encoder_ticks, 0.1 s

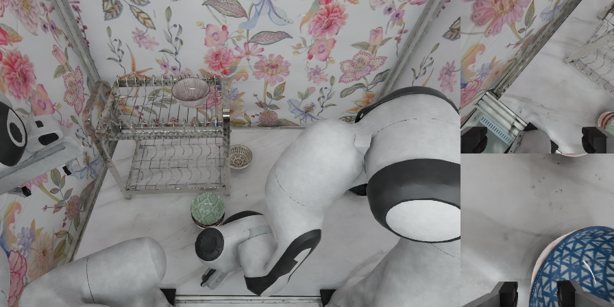R joints 48 13 21 -152 -42 150 108, 131 37 57, 19 -22 -96, 68 -67 29, 32. L joints 25 -58 11 -157 9 99 34, 201 470 386, 0 0 -100, 64 -77 0, 78. Camera -129 54 880, 64 0 -77, 0 -100 0
2594,2200,2289,314,1571,3751,3274,32,2328,1383,2176,263,2156,3172,2437,78

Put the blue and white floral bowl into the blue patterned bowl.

2593,2199,2293,311,1576,3751,3274,31,2328,1383,2176,263,2156,3172,2437,78
